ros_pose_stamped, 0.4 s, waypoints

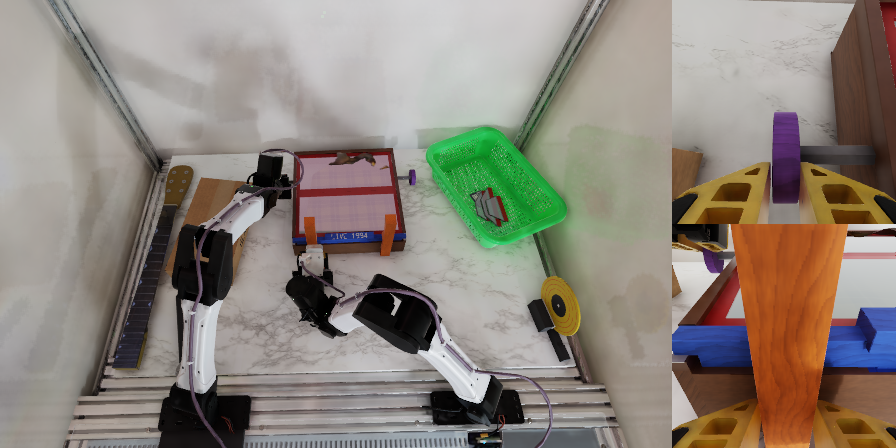R 383 67 42, 98 3 -21, 3 -100 0, 25. L 601 175 77, 73 0 -69, 1 -100 1, 12. Camera -104 1 986, 52 0 -85, -2 -100 -1
right_pose: {position: {x: 0.3831, y: 0.0674, z: 0.0422}, orientation: {x: -0.779, y: -0.014, z: -0.627, w: 0.009}}
right_gripper: {position: 0.0255}
left_pose: {position: {x: 0.6007, y: 0.1754, z: 0.0766}, orientation: {x: 0.918, y: 0.005, z: 0.396, w: 0.000}}
left_gripper: {position: 0.0120}

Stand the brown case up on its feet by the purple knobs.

right_pose: {position: {x: 0.3915, y: 0.0597, z: 0.0468}, orientation: {x: -0.775, y: -0.002, z: -0.631, w: 0.000}}
right_gripper: {position: 0.0165}
left_pose: {position: {x: 0.5924, y: 0.1744, z: 0.0680}, orientation: {x: 0.926, y: -0.007, z: 0.377, w: 0.004}}
left_gripper: {position: 0.0000}
